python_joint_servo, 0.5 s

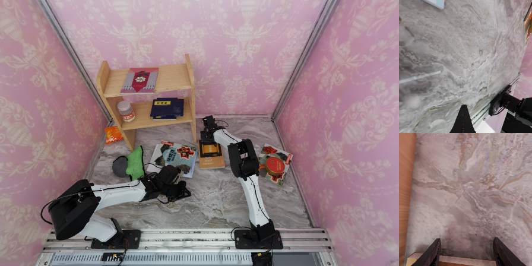R joints 22 138 108 -24 6 11, 563 -106 21, 57 10 -81, 16 -99 -1, 59. L joints -49 86 38 -4 23 -62, 179 -3 57, 8 -69 -72, 7 -72 69, 0. Camera -123 -57 885, 64 0 -77, 0 -100 0
right.servo_j([0.377, 2.411, 1.878, -0.417, 0.107, 0.186])
right.gripper.move(0.059)
left.servo_j([-0.849, 1.500, 0.658, -0.063, 0.406, -1.090])
left.gripper.move(0.000)

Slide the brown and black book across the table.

right.servo_j([0.406, 2.416, 1.871, -0.727, 0.040, 0.126])
right.gripper.move(0.058)
left.servo_j([-0.854, 1.556, 0.638, -0.005, 0.450, -1.081])
